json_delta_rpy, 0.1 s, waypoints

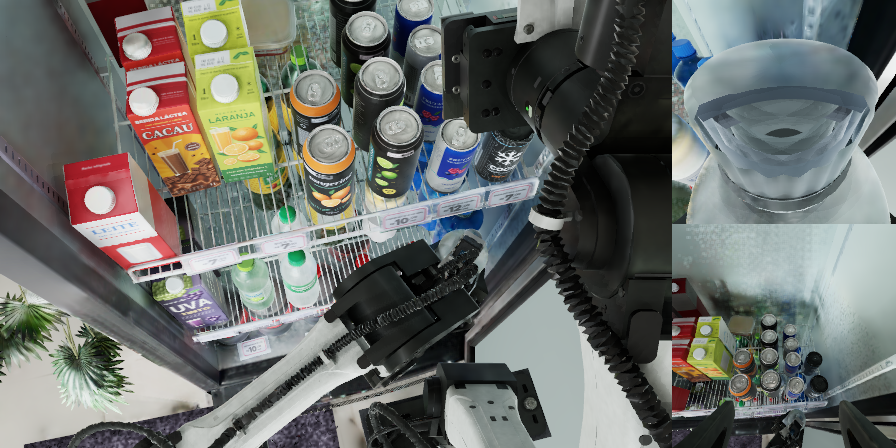R 239 -199 847, 84 -9 -54, -8 -100 5, 74. L 235 -271 272, 61 -66 -43, -74 -67 -3, 74. Camera -17 -15 1210, 35 -8 -93, -23 -97 0

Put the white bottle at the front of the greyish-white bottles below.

{"right": {"position": {"x": -0.1, "y": 0.8, "z": -0.2}, "rotation": {"roll": -0.5, "pitch": -0.6, "yaw": 0.1}}, "left": {"position": {"x": 22.0, "y": 16.0, "z": 1.1}, "rotation": {"roll": -3.1, "pitch": -3.3, "yaw": 10.6}, "grip": 0.36}}
